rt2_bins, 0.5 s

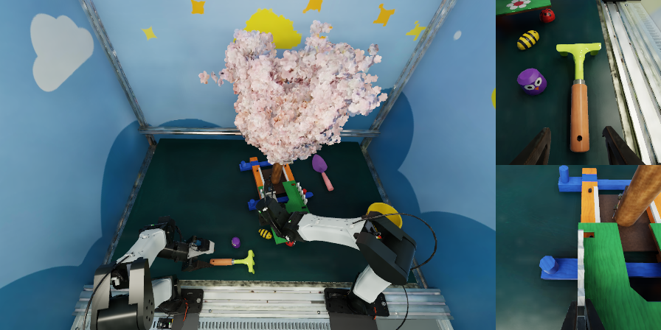R 314 -17 78, 74 18 -65, 23 -97 -1, 6. L 122 185 62, 0 -83 -55, -100 -1 1, 48. Camera -126 62 870, 64 0 -77, 1 -100 1

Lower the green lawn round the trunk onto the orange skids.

0 128 128 128 127 128 128 255 128 128 128 128 128 128 119
